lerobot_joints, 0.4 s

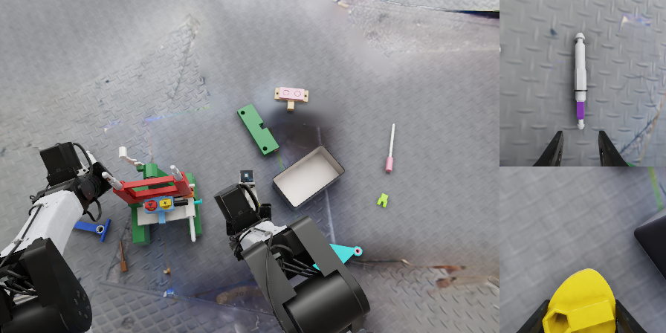R joints 13 116 42 8 14 25, 361 -120 32, 45 -14 -88, -27 -96 1, 59. L joints 6 137 91 -16 1 -18, 538 220 60, 47 3 -88, 36 -92 16, 36. Camera 165 -64 875, 34 -10 -93, -29 -96 0
{"right_j1.pos": 13.3, "right_j2.pos": 116.1, "right_j3.pos": 42.2, "right_j4.pos": 8.5, "right_j5.pos": 13.9, "right_j6.pos": 25.3, "right_grip.pos": 63, "left_j1.pos": 5.8, "left_j2.pos": 136.8, "left_j3.pos": 90.6, "left_j4.pos": -15.6, "left_j5.pos": 1.2, "left_j6.pos": -18.3, "left_grip.pos": 38}

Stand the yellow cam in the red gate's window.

{"right_j1.pos": 14.2, "right_j2.pos": 115.5, "right_j3.pos": 38.3, "right_j4.pos": 14.9, "right_j5.pos": 16.1, "right_j6.pos": 26.6, "right_grip.pos": 19, "left_j1.pos": 5.8, "left_j2.pos": 136.8, "left_j3.pos": 90.6, "left_j4.pos": -15.6, "left_j5.pos": 1.2, "left_j6.pos": -18.3, "left_grip.pos": 39}
